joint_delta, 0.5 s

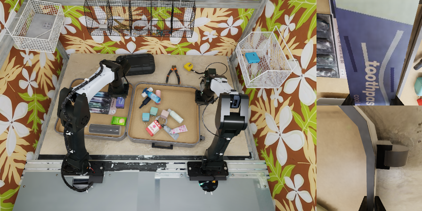R joints -3 107 73 -52 -9 3, 354 -294 52, 7 15 -99, -8 -98 -15, 9. L joints -24 116 99 -72 -1 -23, 357 145 106, 1 1 -100, -3 -100 -1, 36. Camera -150 -43 958, 47 -2 -88, 0 -100 2

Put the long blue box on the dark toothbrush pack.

R500500500500500500496 L517547461585505550464
